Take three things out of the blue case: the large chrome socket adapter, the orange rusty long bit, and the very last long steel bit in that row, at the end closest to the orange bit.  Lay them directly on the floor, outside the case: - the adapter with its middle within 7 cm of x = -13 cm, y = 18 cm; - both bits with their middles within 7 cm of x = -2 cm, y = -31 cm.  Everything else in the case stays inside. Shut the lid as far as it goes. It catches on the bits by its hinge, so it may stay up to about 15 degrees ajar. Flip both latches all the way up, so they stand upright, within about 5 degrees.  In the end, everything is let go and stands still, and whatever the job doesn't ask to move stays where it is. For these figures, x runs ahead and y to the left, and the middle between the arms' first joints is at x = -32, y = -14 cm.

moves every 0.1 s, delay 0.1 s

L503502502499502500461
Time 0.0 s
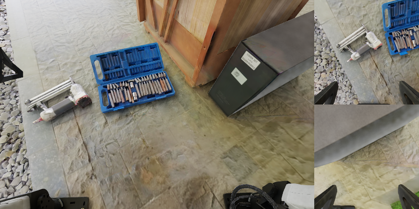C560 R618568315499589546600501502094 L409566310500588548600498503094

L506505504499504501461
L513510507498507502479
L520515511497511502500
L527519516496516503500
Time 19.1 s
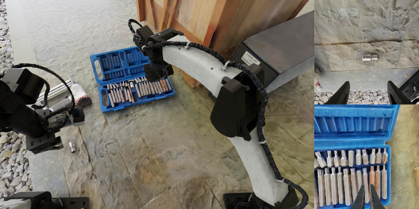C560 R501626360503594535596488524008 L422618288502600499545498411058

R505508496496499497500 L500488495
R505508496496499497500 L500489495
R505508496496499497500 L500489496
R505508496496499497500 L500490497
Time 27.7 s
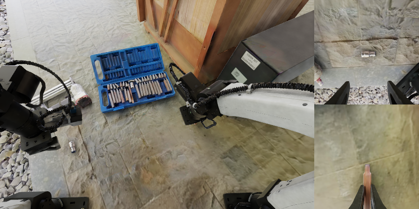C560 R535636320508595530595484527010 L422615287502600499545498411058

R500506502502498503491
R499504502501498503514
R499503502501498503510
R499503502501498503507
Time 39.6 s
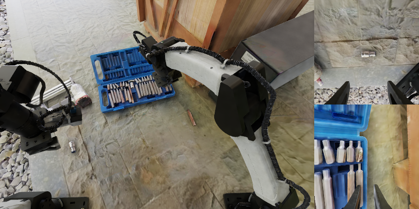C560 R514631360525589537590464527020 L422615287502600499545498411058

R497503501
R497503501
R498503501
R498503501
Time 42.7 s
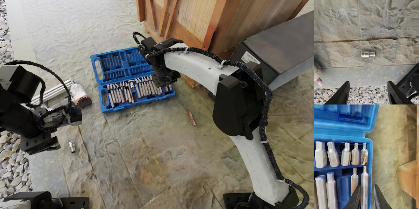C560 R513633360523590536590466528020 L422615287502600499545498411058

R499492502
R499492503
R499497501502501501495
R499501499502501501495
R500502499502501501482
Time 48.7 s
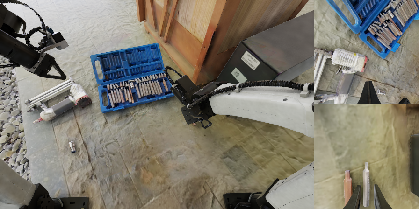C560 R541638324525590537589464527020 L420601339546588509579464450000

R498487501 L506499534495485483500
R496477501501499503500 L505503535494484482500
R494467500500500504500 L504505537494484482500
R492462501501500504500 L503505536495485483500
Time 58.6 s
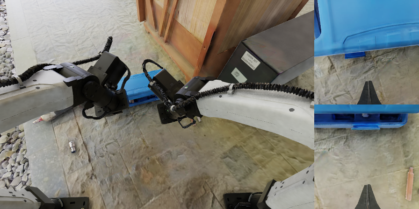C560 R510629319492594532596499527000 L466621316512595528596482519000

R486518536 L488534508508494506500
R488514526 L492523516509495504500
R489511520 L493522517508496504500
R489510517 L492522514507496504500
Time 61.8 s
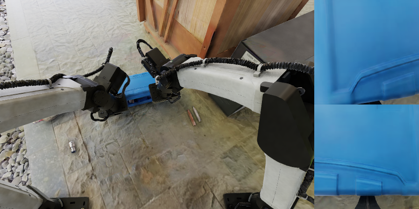C560 R503631339491594533596499528000 L462633324506594533597486522000

R500489499 L503483479
R500487498 L504466480501499497500
R500486497 L505456479499500496500
R500487497 L504461479497500496500
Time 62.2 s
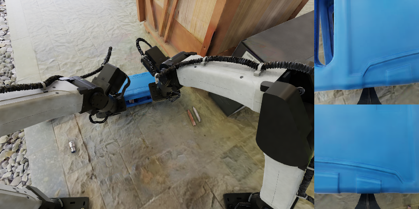C560 R503630339492595531596499527000 L459629323501592538597490523000

R501488493 L505460476496501496540
R503489489 L504459470495501496540
R504490485 L504454466494501496540
R504490485 L505463468494501496540
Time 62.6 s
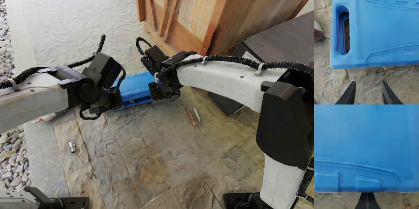C560 R504630339492595531596499527000 L458617322500592539597489524043

R504491483 L505467467494501496540
R503491483 L504473464493501497524
R502492482502500503500 L504473464493502496508
R497489488503500504500 L505476469495501496500
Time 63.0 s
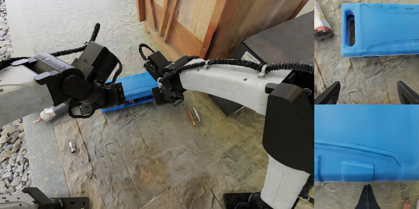C560 R507632334495596528596497528000 L458608318500592539597490524088

R494492493504500504500 L505479472495501495500
R493495495504501505500 L506483473495501496500
R494497495504501504500 L506485475495501495500
R494496496503501504500 L507485476496501495500
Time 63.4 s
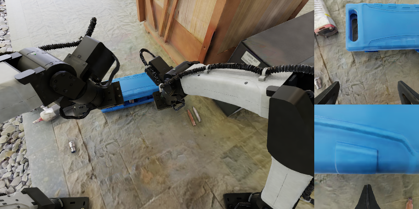C560 R508635332495596528596497529000 L458604315500592538597491524089

R493494499504501504500 L507487479496501495500
R493495500504501504500 L507489480496501495500
R494498500503501504500 L507491481496501495500
R494499500502501503500 L507492482496501495500
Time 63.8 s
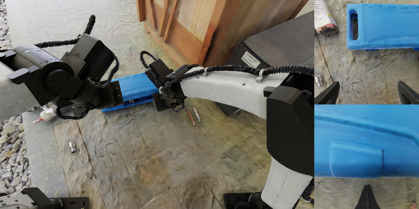C560 R508636332494596529596498529000 L458602314500592538597490524089

R494499500502501503500 L508492482497502494500
R495499499501501502500 L508492483497502494500
R496499498 L508493485497502494500
R497499497 L506497489497501496500
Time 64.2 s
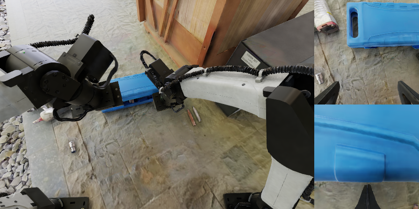C560 R507636333493595530596498529000 L458600312501592538597489524089

R497499497 L505501493497501497500
R497499497 L503502496
R497499497 L502501499
R497499497
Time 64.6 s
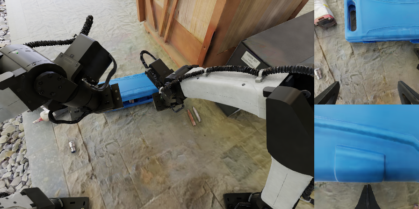C560 R507636333492595530596499528000 L459600309504594535596487523089

R498499497
R499499499
hold
R500498500
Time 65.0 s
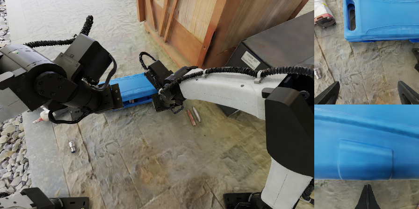C560 R506637332492595530596499528000 L460600309505594535596487523089

R500497500
R500497500
R500497501
R500497501
R500497501
R500497501
R499497500
R500497500
R500497500
R500498500
R499498500
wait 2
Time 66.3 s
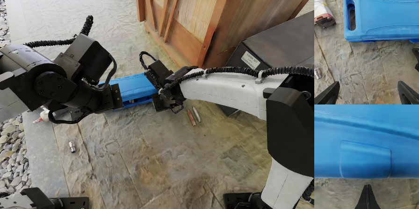C560 R506636332492595530596499528000 L460600309505594535596487523089

hold
L500501505500500499460
L501502509499500498460
L503505518498501496460
L507507527496502493460
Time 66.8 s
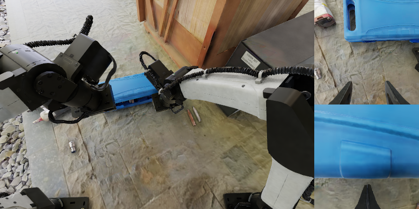C560 R506636332492595530596499528000 L459600309505594535596486524046

L512511539495503490460
L516513546494505487478
L516510537496506488500
L517510537496507487500
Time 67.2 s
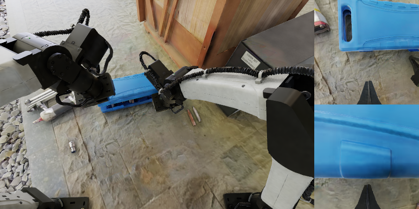C560 R506636332492595530596499528000 L459603319511595530595481526000

L519510538496507486500
L518510539496506486500
R500500502 L516518538495506487500
R499500503 L516524535495506487500
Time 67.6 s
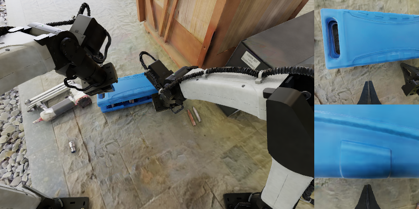C560 R506636332492595530596499528000 L461606330521594526593472525000

R498499506 L515530528496505489500
R497499510 L513534521498505491500
R497499513 L512532508499504493500
R499503512 L511534498499504495500
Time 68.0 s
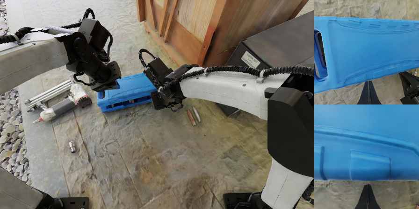C560 R504634334490594533596501528000 L464614337529593523591466524000

R501509510497500497500 L509536494498503497500
R504514509496500496500 L509533494499502497500
R507520505494500495500 L509521499501502496500
R508522503494500494500 L509524499500502497500
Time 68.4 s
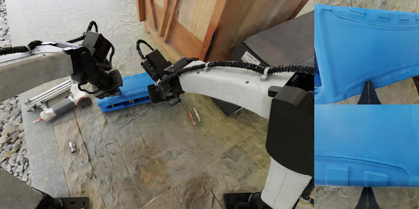C560 R501629338487592536596503527000 L464621335530593523591465523000

R508521502494499494500 L509528497498502498500
R507520503494499495500 L509531496497502498500
R507520502495499495500 L508531495497502499500
R507519503496499495500 L508533494496502499500
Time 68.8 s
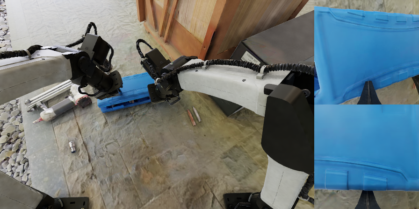C560 R502630338488593534596503527000 L464621336531591526590463522000

R507519504496499495500 L508536494495502499500
R506519505496499495500 L507538493494502500500
R506519505496499496500 L507541492493502500500
R506518505497500496500 L506543490493501501500
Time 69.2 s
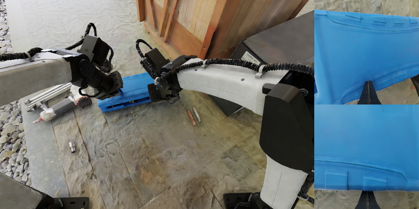C560 R502630338488594533596502527000 L464622337533590529590461521000

R506518506497500496500 L506544489492501501500
R506518506497500496500 L505543488491502501500
R506518506498500496500 L506543487490502502500
R506516506498500497500 L505542487490502502500
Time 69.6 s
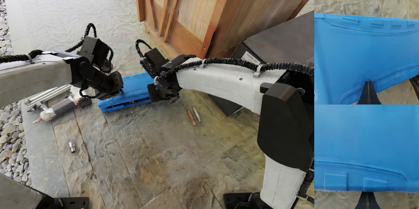C560 R502631338489594532596502528000 L465622337534589531589459520000

R505515506 L505542486489502502500
R505515506 L505542486489502502500
R505515506 L504542485489502502500
R505515506 L504542486489501502500
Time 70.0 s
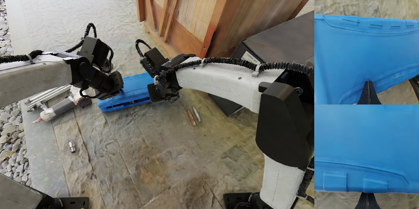C560 R502631338489594531596502528000 L465622338534589531589459519000

R505515506 L504543485489501502500
R506507504 L504542485489502502500
R506499504 L504542485488502503500
R506494503 L504542484488502503500
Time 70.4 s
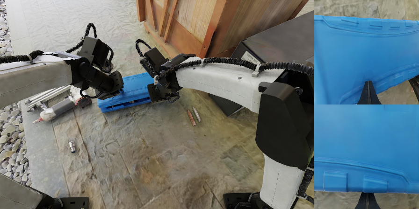C560 R502631338489595531596502528000 L465622338534588532589459519000

R506489502 L504542484488501503500
R506488500 L504542484488501502500
R505488499 L504542484488502502500
R507491493 L504542484488502502500
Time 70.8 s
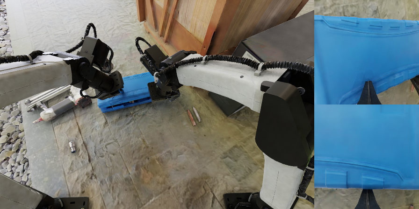C560 R502629338490595530596502528000 L465622338534588532589459519000

R509492487 L504542484488502503500
R511498481 L503542484488501503500
R512502477 L503542485488501503500
R507505485503501500500 L504542484488502503500
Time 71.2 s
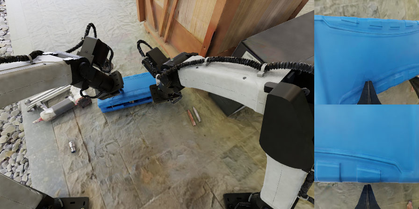C560 R505631335492596527596500528000 L465622338534588532589459519000

R500506494505501501500 L504542484488502502500
R497504500506501502500 L504542484488502502500
R497503503506501502500 L504542484488502502500
R497503504505501502500 L504542484488502503500
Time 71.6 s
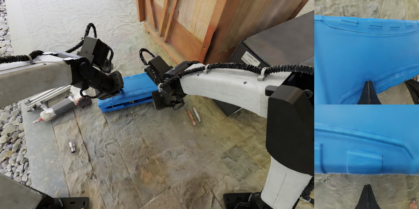C560 R506635332492596527596500529000 L465622338534588532589459519000

R497503505504501501500 L503542485488501503500
R498505505503501500500 L503542484488501503500
R500506503 L504542484488502503500
R500509504 L504542484488502502500
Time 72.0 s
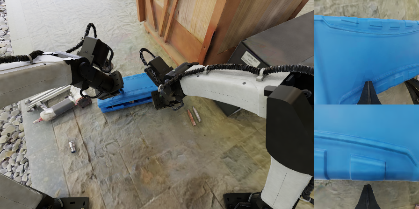C560 R505635333490595529596501529000 L465622338534588532589459519000

R500511505 L504542484488502502500
R500511505 L504542484488502502500
R500509503 L504542484488501503500
R499506503 L503542484488501503500
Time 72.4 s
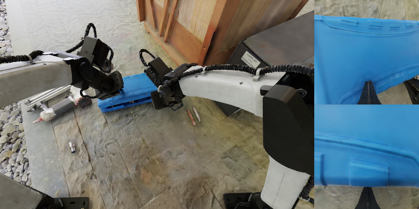C560 R505636333490595529596501529000 L465622338534588532589459519000

R499504503 L503542484488502503500
R499504503 L504542484488502502500
R499504503 L504542484488502502500
R500504503 L504542484488501503500
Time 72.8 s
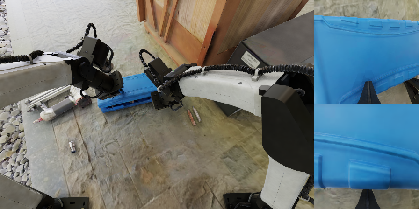C560 R505637334490595529596501529000 L465622338534588532589459519000

R501503502 L503542484488501503500
R501502501 L503542484488502503500
L504542484488502502500
L504542484488502502500
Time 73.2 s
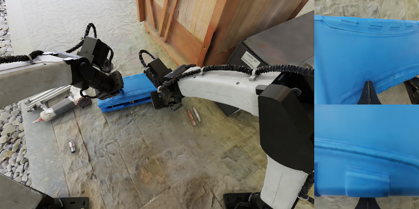C560 R505637335491595531596500528000 L465622338534588532589459519000

L504542484488502502500
L504542484488501503500
R501501499 L503542484488501503500
R501501499 L503542484488501503500
R501501499 L504542484488502502500
R501501498 L504542484488502502500
R501501498 L504542484488502502500
L503542484488502503500
R501501499 L503542484488501503500
L503542485488501503500
R501501499 L503542484488501503500
L504542484488502503500
R500501498 L504542484488502502500
R500501498 L504542484488502502500
R500501501 L504542484488502502500
R500502503 L504542484488502503500
R499502505 L503542484488501503500
R497500506 L503542484488501503500
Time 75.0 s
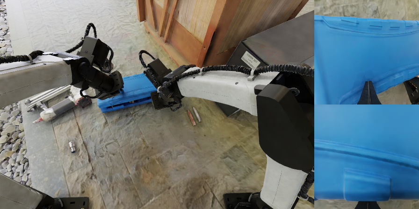C560 R505638335492595530596499528000 L465622338534588532589458519000

R495496508 L504542484488502503500
R494493510 L504542484488502502500
R495491511 L504542484488502502500
R496492510 L504542484488502502500
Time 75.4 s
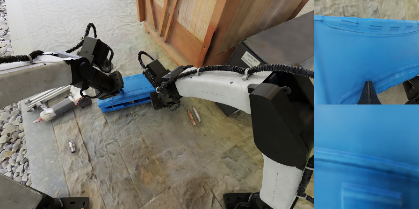C560 R504639336492595530596499528000 L465622338534588532589458519000

R497493511 L503542484488501503500
R497493510 L503542484488501503500
R498494508 L503542484488502503500
R498493510 L504542484488502503500
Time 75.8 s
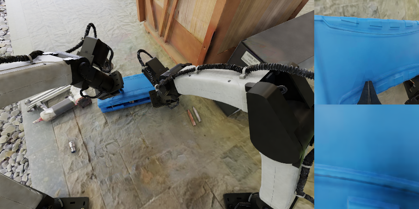C560 R504639337492595530596499528000 L465622338534588532589458519000

R498492510 L504542484488502502500
R497492510 L504542484488502502500
R497492510502500502500 L504542484488502503500
R497492510502500502500 L503542484488501503500
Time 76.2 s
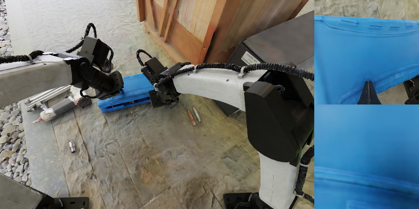C560 R504639337493596529596498528000 L465622338534588532589458519000

R497492510502500502500 L503542484488501503500
R497492510502500502500 L504542484488502502500
R497492510503500503500 L504542484488502502500
R497492510503500503500 L504542484488502502500
R497493510504500502500 L503542484488502503500
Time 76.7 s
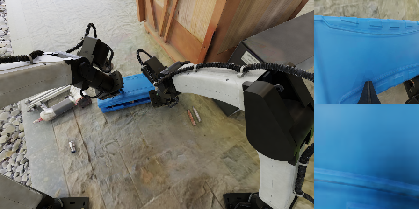C560 R504639337493596527596499528000 L465622338534588532589458519000

R497493510504500502500 L503542484488501503500
R497493510504500502500 L503542484488501503500
R497493510504500502500 L503542484488502503500
R499491504504500502500 L503536486488502502500
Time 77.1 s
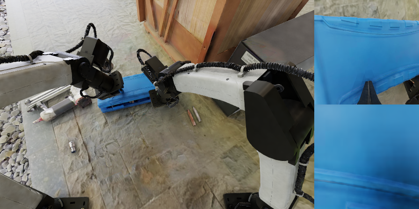C560 R504639337493596527596499528000 L465622338534588532589458519000

R500489499505500502500 L503530487488502502500
R502484491505500502500 L502520489488502502500
R505479484505500502500 L501509492488501503500
R505467482504500501500 L500499495489501502500
R504459481 L499489497490501502500
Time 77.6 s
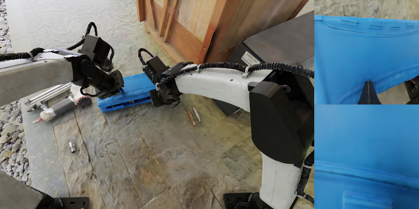C560 R504637337491595530596500527000 L465622338533590529589460520000

R505450479 L498481496492501502500
R507443476497500498500 L497478494493501503500
R509441470496500497540 L495485483494501505540
R511444463495500496540 L493489475495500507540
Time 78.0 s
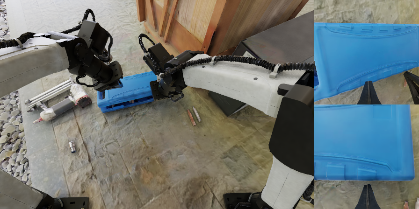C560 R504623338488593535596502527008 L466613339533590528590461521007

R513456459494500495540 L493489473497500507540
R513466457493499495540 L493484464500499509540
R513472458493500495540 L492485457501498511540
R513476461493500495523 L491490458501497511524
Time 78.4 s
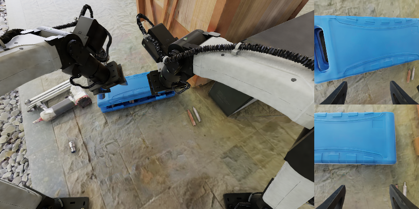C560 R504609335488593536596502528075 L464608332527592528592467520074

R511478465494500496507 L490492460501497511508
R510482469495500496500 L488494466501496511500
R510485470495500496500 L488496468500495510500
R509488472496500496500 L490498475499496509500
